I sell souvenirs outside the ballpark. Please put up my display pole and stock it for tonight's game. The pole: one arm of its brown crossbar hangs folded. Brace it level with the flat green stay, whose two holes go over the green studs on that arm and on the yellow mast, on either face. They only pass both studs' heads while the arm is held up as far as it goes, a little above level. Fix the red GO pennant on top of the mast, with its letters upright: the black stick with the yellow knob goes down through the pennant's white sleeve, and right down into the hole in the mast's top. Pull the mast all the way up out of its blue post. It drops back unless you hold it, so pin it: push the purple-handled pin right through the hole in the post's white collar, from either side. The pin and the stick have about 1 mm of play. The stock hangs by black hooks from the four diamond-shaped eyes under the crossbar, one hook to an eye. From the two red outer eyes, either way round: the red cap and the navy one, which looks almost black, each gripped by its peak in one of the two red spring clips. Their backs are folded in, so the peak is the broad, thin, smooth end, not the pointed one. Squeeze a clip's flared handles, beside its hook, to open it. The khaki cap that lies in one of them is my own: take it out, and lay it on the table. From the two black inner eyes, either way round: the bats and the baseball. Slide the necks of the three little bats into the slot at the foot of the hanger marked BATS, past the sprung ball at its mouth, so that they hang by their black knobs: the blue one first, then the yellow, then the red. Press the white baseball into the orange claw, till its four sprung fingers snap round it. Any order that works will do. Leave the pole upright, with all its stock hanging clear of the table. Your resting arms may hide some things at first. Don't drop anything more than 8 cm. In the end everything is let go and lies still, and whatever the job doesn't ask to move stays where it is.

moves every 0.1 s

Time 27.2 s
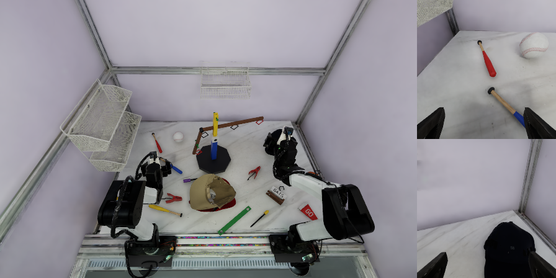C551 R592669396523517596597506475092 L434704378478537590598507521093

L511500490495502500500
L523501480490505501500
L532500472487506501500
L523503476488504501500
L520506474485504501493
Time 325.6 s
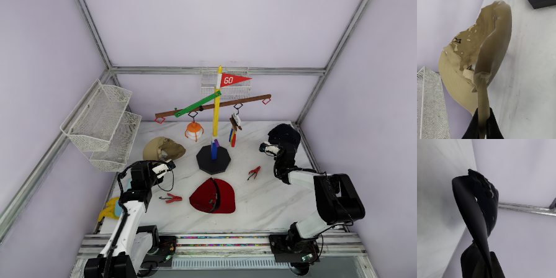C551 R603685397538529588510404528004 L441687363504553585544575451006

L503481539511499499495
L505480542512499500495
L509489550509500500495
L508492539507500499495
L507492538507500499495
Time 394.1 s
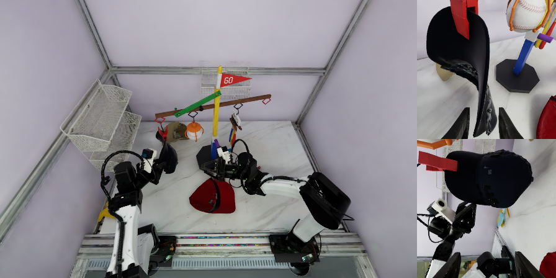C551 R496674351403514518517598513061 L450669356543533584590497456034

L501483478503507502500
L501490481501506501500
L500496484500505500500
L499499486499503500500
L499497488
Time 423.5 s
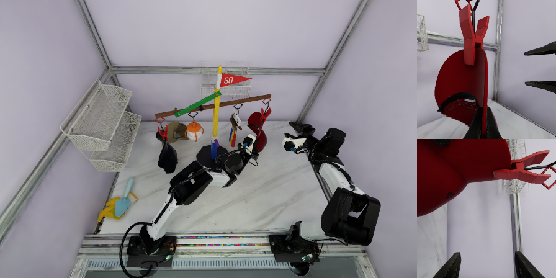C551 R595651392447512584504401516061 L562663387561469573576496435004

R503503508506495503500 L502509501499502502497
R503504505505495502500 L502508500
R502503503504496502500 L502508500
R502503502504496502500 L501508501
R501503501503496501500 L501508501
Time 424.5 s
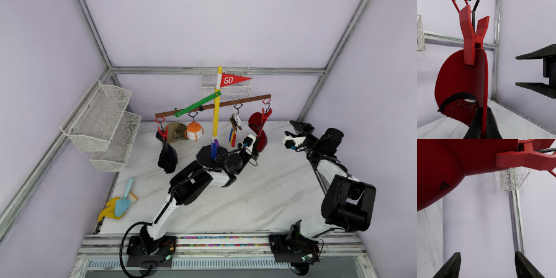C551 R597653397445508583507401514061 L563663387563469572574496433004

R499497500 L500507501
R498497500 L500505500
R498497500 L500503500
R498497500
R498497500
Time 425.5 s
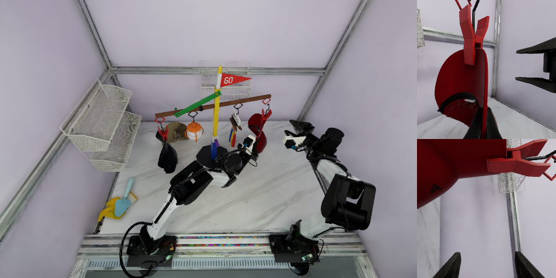C551 R597652398444506582506401511061 L563665387563471572574496433004

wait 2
L500500503
L501501506
L501501509500499501497
L501498507
L500490508502500499497
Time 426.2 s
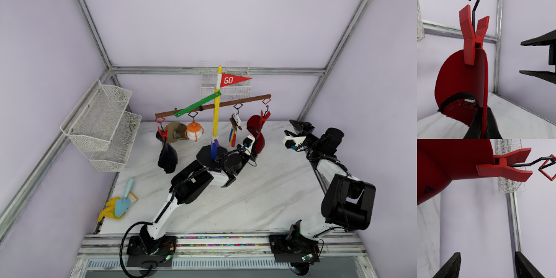C551 R597652398444506582506401511061 L562669389563474573575497434004

L499483508503500497497
L500482506503500497497
L500485504503500497497
L502487502502501498497
L503488501502501498497
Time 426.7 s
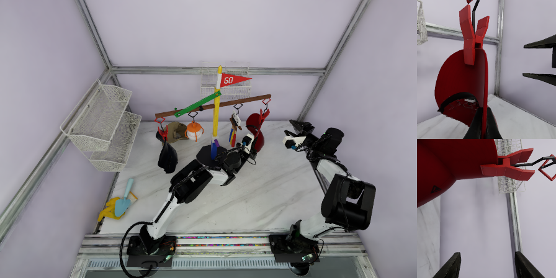C551 R597652398444506582506401511061 L562667391563473573575497434004

L503488501502501498497
L502487501502500497497
L501489501502500498497
L501494500
L500497500
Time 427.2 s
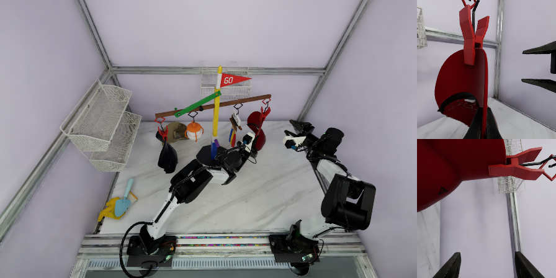C551 R597652398444506582507401511061 L562665391562470572575497434004

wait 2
L500499502
L501498504
L501499506
L500503508
L500508508
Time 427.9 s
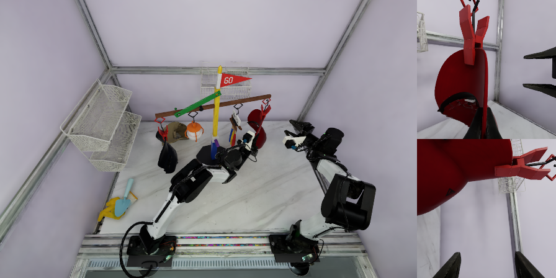C551 R597652398444506582507401512061 L563663393562468572575497434004

L500511508
L500510506
L500509505
L500508504
L500508503500500500497
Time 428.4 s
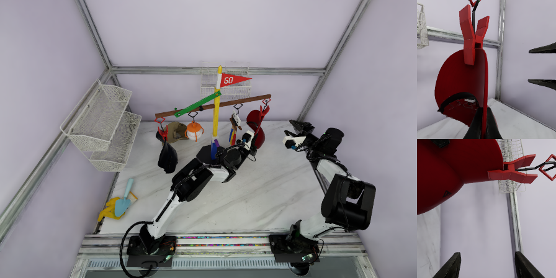C551 R597653398444506582507401512061 L562666395562470572575497434004

L500510502
L500508501
L499506500
L499504500
L499506500
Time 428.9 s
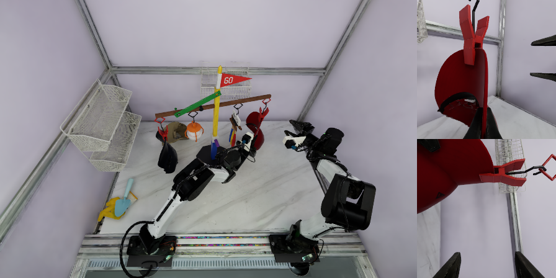C551 R597653398444506582507401512061 L563669395562471573575497434004

L500505499
L499504499
L500503499
L500503499
L500503499
L500503499
L500503499
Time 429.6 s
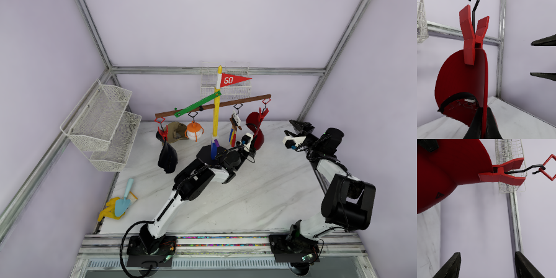C551 R597653398444506582507401512061 L562670395562469572575497434004

L500503500
L500502500
L500502500
L500502500
L500503500
L500502500
L500502500
L500502500
L500502500
L500502500
L500502500
L500502500
L500502500
L500502500
L500502500
L500502500
L500502500
L500502500
L500502500
L500502500499500500531
L500502500499500501531
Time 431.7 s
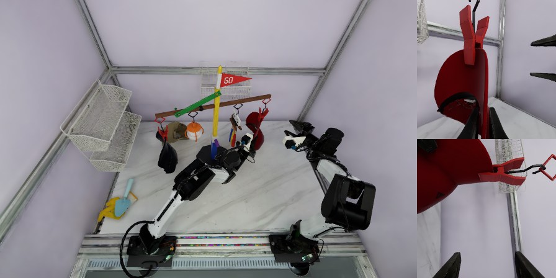C551 R597653398444506582507401512061 L562670395562469572575497434023

L500502500499500500521
hold
hold
hold
L493499487501500499500
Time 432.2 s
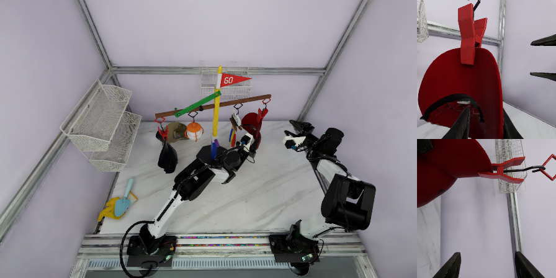C551 R597653398444506582507401512061 L562671395562469572575497434034

L486498474502500497500
L483492469503499495500
L480480467503499495500
L479468469503499495500
L477469473502499497500
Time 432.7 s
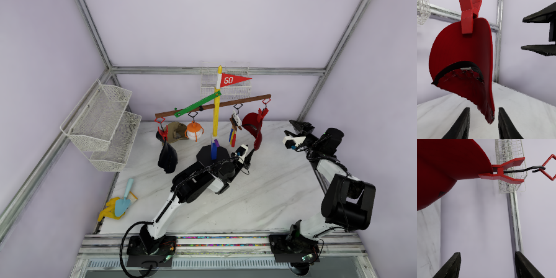C551 R597653398444506582507401512061 L556681384564478573575497434034

L479474480502499498500
L483481484501499499500
L487485487500500500500
L490484489500500500500
L492481491
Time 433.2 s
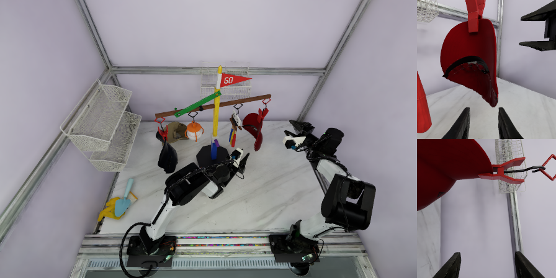C551 R597653398444506582507401512061 L549682379565483574575498434034

L494481492501500499500
L494484492501500500500
L494485492500500500500
L495485492500500500500
L497485494
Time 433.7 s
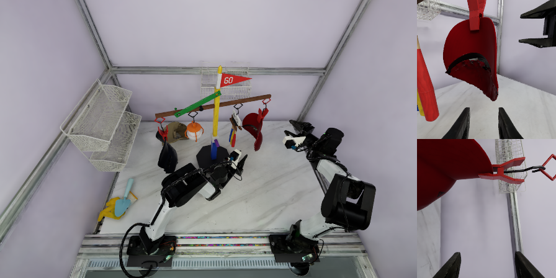C551 R597653398444506582507401512061 L547683377565486574575499434034

L499484496
L500484497
L500483497
L500483497
L500482497
L501484498
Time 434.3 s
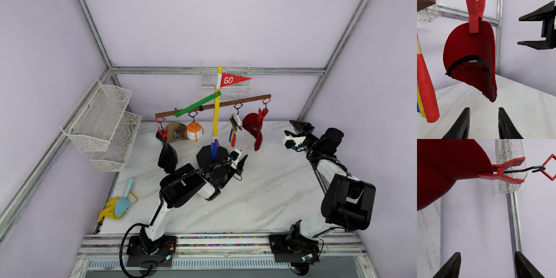C551 R597653398444506582507401512061 L546680376566485574575498434034

L500490499
L500498500
hold
hold
hold
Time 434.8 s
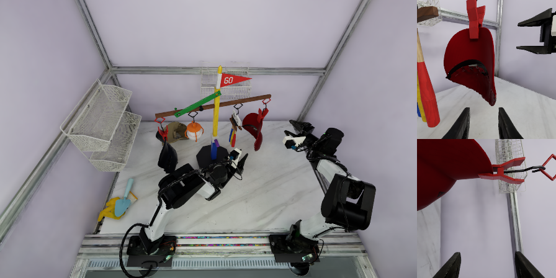C551 R597653398444506582507401512061 L546679376565484574575498434034

hold
hold
hold
hold
hold
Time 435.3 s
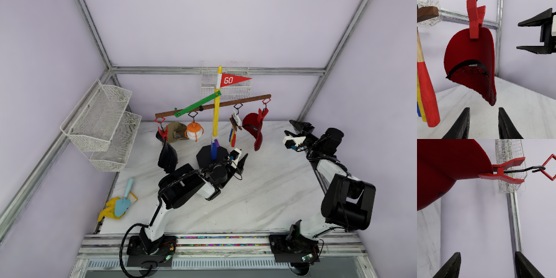C551 R597653398444506582507401512061 L546679376565484574575498434034

hold
hold
hold
hold
hold
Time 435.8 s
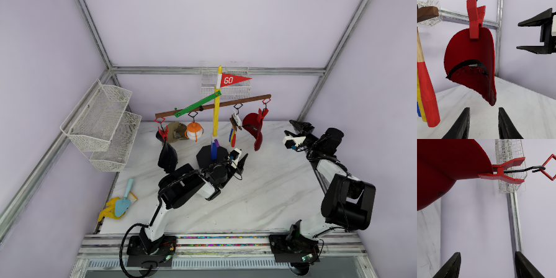C551 R597653398444506582507401512061 L546679376565484574575498434034

done
